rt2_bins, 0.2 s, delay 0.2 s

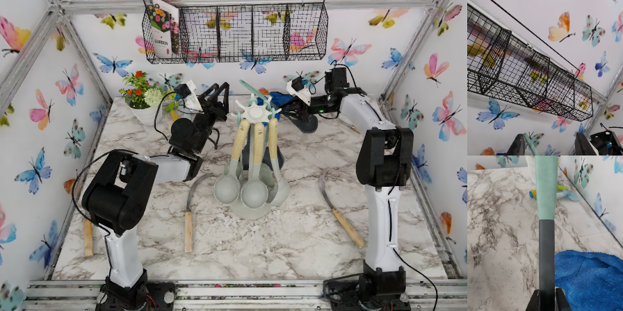R 550 -124 147, 22 89 -39, 97 -23 2, 12. L 494 79 300, 84 -40 36, -54 -67 51, 37. Camera -106 31 835, 56 1 -83, 0 -100 -2

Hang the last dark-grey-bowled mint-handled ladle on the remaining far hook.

0 124 135 134 135 128 122 255 131 127 129 128 127 128 151
